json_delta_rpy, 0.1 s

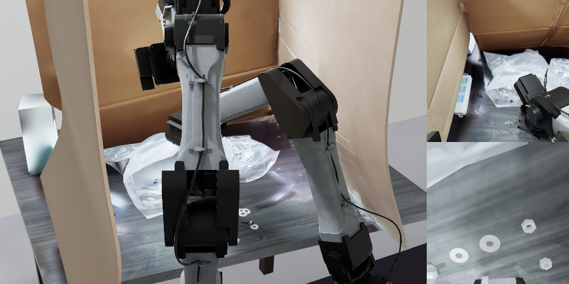R 346 -15 42, 2 0 -100, -46 -89 -1, 26. L 269 90 424, 84 -2 -54, -3 -100 0, 92. Camera -669 438 844, 79 -37 -49, -42 -91 0

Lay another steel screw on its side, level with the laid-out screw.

{"right": {"position": {"x": -5.7, "y": 12.9, "z": -1.4}, "rotation": {"roll": -0.4, "pitch": 0.3, "yaw": 5.7}, "grip": 0.21}}
